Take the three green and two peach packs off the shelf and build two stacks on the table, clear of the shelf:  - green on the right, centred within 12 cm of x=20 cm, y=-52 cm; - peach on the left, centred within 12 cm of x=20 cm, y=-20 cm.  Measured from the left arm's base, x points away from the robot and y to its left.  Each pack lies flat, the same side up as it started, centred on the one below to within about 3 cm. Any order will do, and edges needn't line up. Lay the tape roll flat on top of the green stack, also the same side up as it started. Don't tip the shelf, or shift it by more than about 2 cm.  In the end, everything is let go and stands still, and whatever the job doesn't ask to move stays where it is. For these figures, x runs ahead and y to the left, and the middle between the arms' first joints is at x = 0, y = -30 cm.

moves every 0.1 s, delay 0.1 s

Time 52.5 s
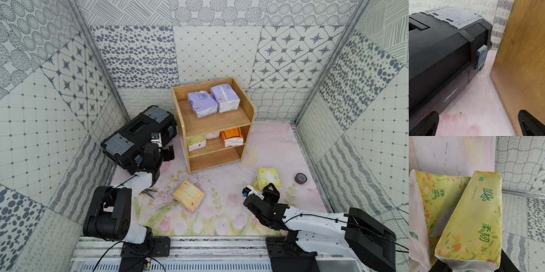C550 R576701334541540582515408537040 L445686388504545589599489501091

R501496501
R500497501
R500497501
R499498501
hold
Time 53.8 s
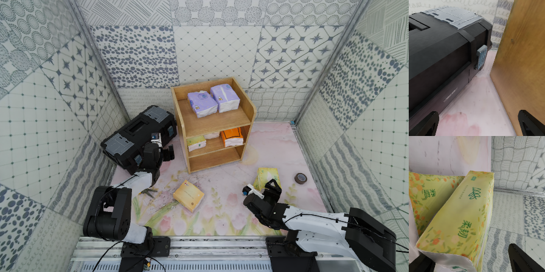C550 R576699335543537582515407534078 L445686388504545589599489501091

R501503499499500500506
R500503499
R500503499
R501503499
R500498500492499504500
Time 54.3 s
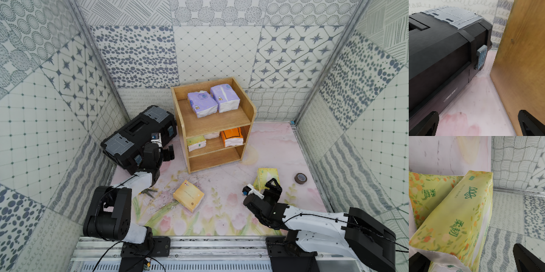C550 R576699335543537582515407534090 L445686388504545589599489501091

R498494501485498508500
R495494495486498507500
R491499487488498503500
R491509477490497498500
R493510474492499498500
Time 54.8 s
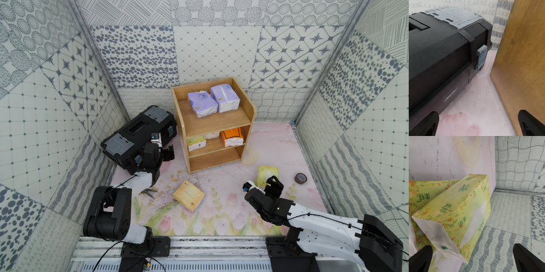C550 R574696335539547579522412541090 L445686388504545589599489501091

R496505474495501499500
R498499475498503501500
R499491474498504501500
R501486473497505500500
R475490491496498503500
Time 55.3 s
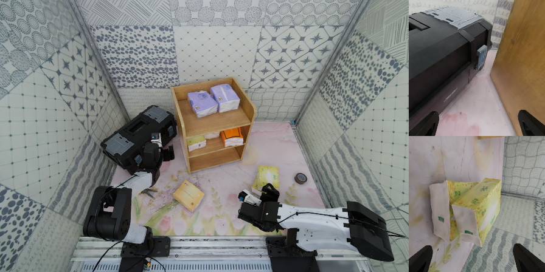C550 R568696326536550578520414546090 L445686388504545589599489501091

R450498508494491506500
R428497527496483509500
R412492538498477512500
R405478547504471514500
R401466552508468516500
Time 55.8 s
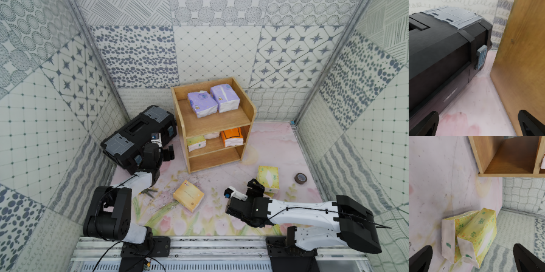C550 R551693330524555580522416550090 L445686388504545589599489501091

R399463550512461515500
R394462547515455515500
R395460542524450508500
R396454538533447503500
R407444535542452499500
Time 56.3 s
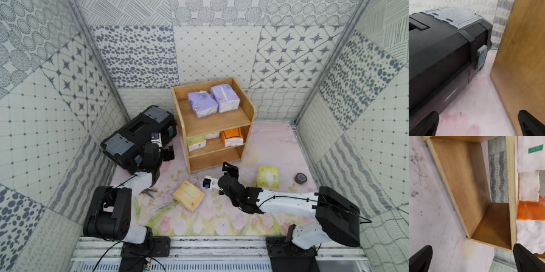C550 R520688349484549586513415551090 L445686388504545589599489501091

R420434533549459498500
R440441531539471500500
R456453530527481502500
R470466526517489503500
R479479524511493503500
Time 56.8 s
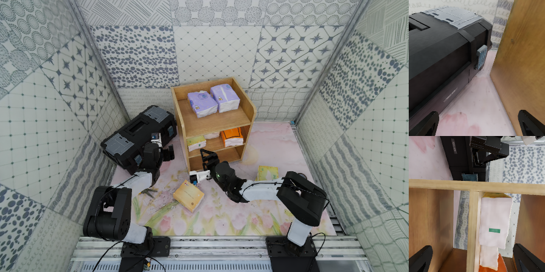C550 R495678366450518585492402517090 L445686388504545589599489501091

R487489513507495502500
R491493505505495501500
R492490500504495502500
R492489499504495503500
R493489500504496503500
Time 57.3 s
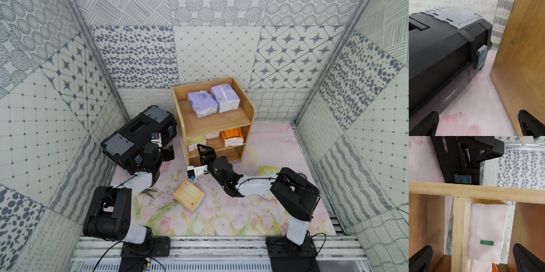C550 R493677370449515585492401513090 L445686388504545589599489501091

R493489500504496503500
R494490500504497502500
R496494500503498502500
R498498500
hold
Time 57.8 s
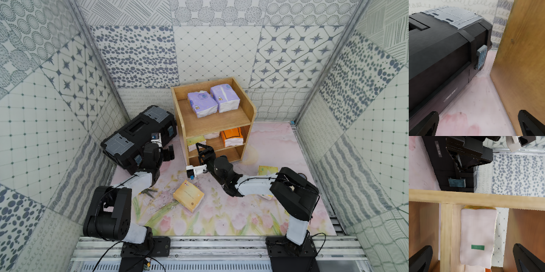C550 R491674370446511583494401509090 L445686388504545589599489501091

hold
hold
hold
R498501515
R494501530
R492509539498500498500
